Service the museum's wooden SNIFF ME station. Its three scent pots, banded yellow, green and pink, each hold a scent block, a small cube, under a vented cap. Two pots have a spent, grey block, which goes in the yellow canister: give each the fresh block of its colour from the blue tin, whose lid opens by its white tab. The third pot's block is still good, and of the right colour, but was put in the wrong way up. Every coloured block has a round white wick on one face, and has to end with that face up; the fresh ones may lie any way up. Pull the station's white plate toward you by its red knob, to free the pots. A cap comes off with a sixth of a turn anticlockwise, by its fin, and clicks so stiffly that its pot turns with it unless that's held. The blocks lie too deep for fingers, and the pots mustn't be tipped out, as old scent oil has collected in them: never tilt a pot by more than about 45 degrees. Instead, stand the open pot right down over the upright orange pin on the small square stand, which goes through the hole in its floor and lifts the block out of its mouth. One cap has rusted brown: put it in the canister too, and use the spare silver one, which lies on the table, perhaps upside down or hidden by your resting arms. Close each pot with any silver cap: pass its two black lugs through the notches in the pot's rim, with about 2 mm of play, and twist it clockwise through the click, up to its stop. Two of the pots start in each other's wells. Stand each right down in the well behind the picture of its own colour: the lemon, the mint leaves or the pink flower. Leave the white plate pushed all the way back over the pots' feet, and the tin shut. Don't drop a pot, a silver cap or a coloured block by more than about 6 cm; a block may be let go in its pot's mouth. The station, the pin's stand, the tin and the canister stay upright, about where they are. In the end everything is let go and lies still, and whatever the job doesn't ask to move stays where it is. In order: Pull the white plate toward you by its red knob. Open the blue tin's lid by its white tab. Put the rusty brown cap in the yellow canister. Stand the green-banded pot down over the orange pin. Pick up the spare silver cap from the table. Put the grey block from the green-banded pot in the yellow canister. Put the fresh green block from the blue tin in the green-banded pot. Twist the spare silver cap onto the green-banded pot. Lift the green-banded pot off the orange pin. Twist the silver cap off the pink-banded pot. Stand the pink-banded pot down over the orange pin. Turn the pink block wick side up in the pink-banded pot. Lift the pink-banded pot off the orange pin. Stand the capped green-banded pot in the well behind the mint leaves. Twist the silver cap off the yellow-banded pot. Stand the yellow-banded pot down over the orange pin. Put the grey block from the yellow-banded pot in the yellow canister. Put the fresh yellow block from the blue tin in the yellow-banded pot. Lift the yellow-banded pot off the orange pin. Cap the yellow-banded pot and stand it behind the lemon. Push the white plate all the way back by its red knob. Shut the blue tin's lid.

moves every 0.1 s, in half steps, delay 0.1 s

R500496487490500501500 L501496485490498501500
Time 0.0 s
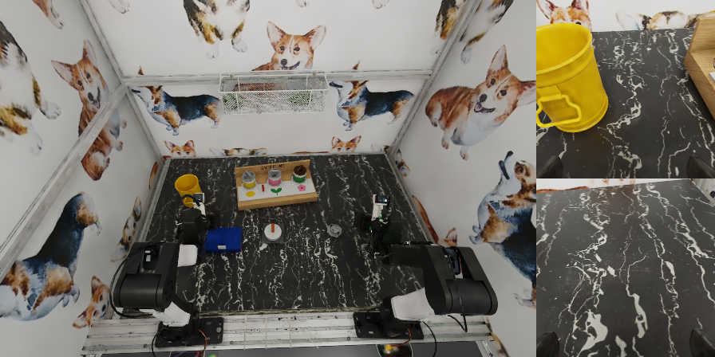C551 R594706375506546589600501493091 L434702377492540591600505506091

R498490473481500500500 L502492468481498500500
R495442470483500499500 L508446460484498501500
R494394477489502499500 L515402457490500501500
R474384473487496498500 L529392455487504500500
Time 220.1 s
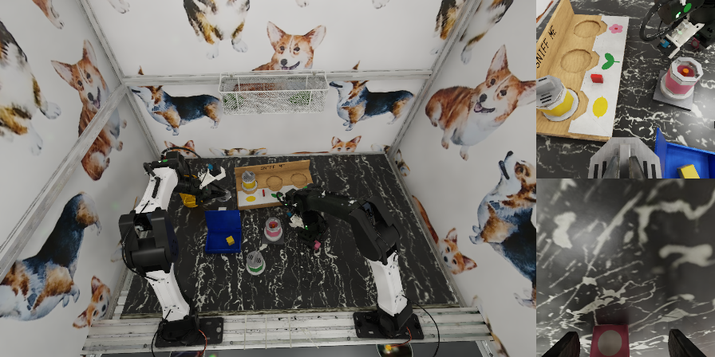C551 R542720348524596483566497575062 L458677376578559520524501403008

R502498493492500501500
R502498493492500501500
R502498493492500501500
R502498493492500501500
R496498487492504501500
R490498482494508502500
R489496487496508501500
R491496490498506501500
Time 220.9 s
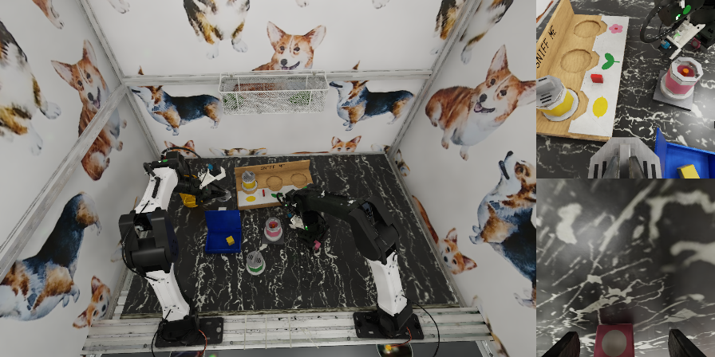C551 R542720347524595480567499575062 L458677376578559520524501403008

R493494492
R494496494
R494496494498504501460
R494496494498502501460
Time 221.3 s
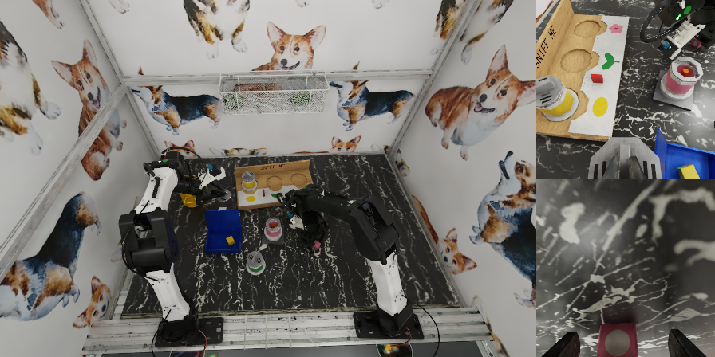C551 R542720346524595480567499574053 L458677376578559520524501403008

R494496494498502501469
R494496496498502501488
R494496496498502501490
R494496496498502501490
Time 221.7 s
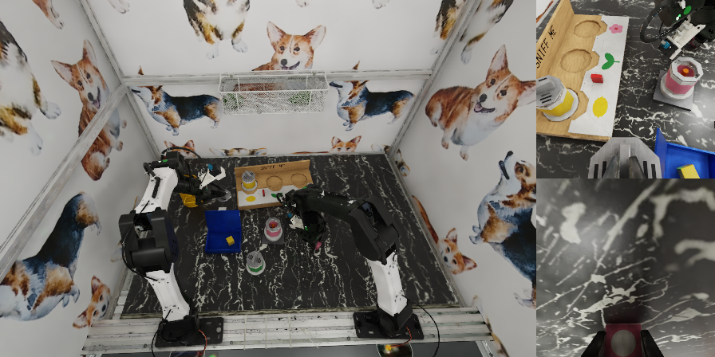C551 R542720346523595479568499574023 L458677376578559520524501403008

R494496496498502501490
R494496496
R494496496
R495496497
R497498497
hold
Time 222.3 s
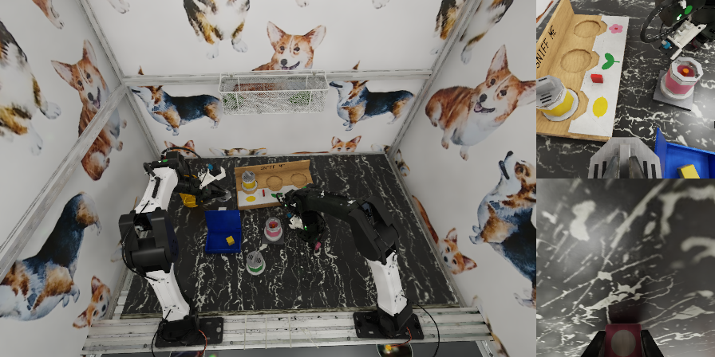C551 R541720346523595479568500573023 L458677376578559520524501403008

hold
R504474492497500497490
R510450484494500496490
R492432501502498506490
R474424517509498516490
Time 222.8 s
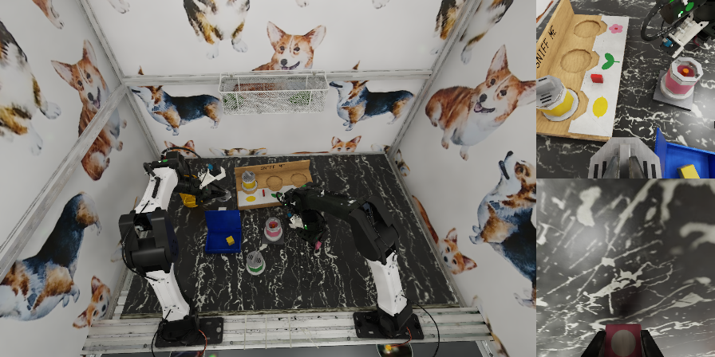C551 R541716345524594477568501573023 L458677376578559520524501403008

R445416531526492540490
R426410537538486559490
R412410535548478577490
R402418536553474586490
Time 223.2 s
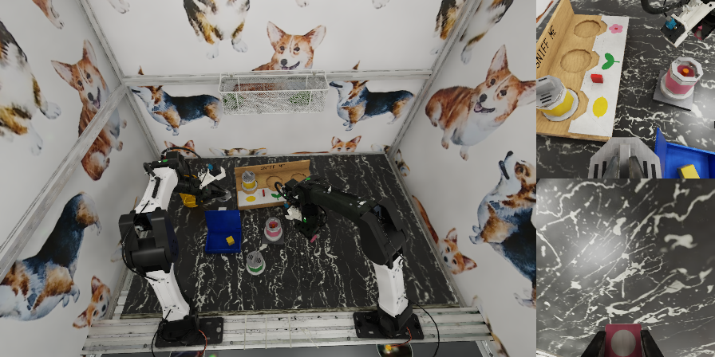C551 R535707349509599487566504575023 L458677376578559520524501403008

R397428538556472589490
R388430545559472592490
R388426549562472593490
R390416551564474593490
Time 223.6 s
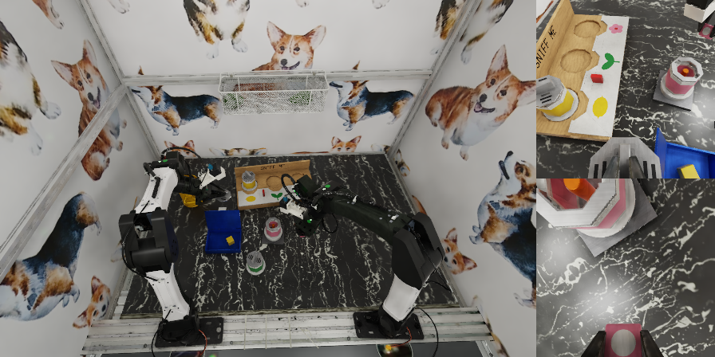C551 R524699349472596506556511582023 L458677376578559520524501403008

R393410554565476590490
R400402554565478588490
R407398551563478585490
R414394547563480583490
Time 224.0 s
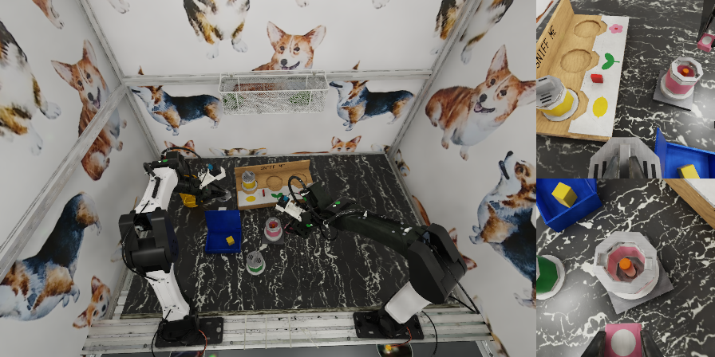C551 R512696352440577520544511589023 L458677376578559520524501403008

R427404541560482575490
R438414535556484570490
R457440529545488555490
R474468523535492541490
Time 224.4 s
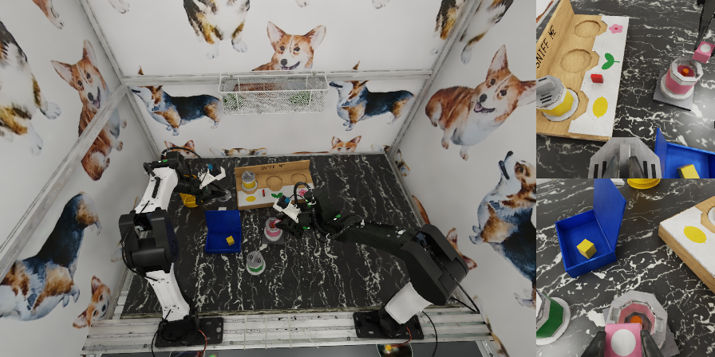C551 R502692355418550527533504594023 L458677376578559520524501403008

R491488518524496528490
R500494513518498522490
R500480513516500518490
R498470513516500516490
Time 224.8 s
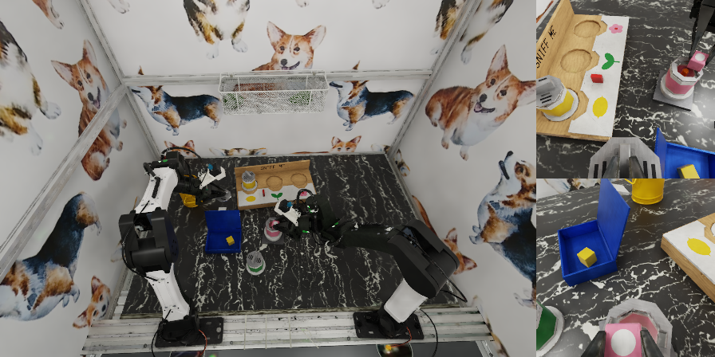C551 R502696355415545527531503595023 L458677376578559520524501403008

R498470513515500514490
R497472511513500513490
R499474511512502511490
R501476510512502511490
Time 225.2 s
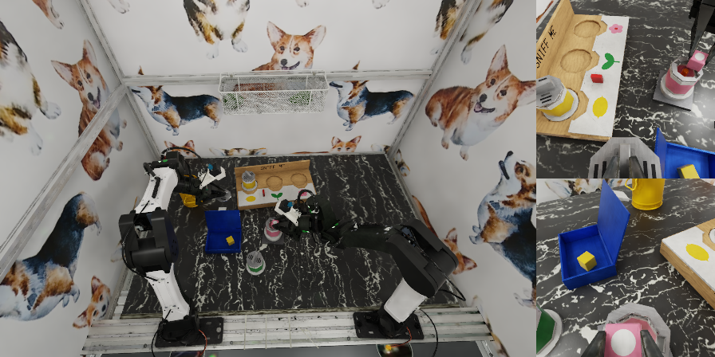C551 R502695356414543527531502595023 L458677376578559520524501403008

R501476510512502511490
R501476510512502511490
R501476510511502509490
R501476510511502509490
